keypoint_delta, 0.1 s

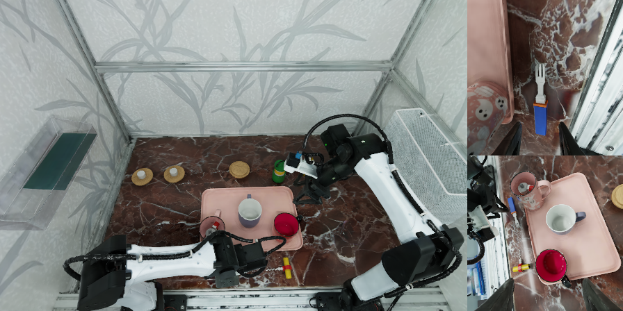R 191 627 378, -60 80 -3, 22 20 96, 67. L -26 810 214, -3 97 22, 13 22 -97, 39. Camera 889, 0 77 64, 100 0 0

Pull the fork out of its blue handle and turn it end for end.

R500500500499499496501501505 L499506501494500493495499502
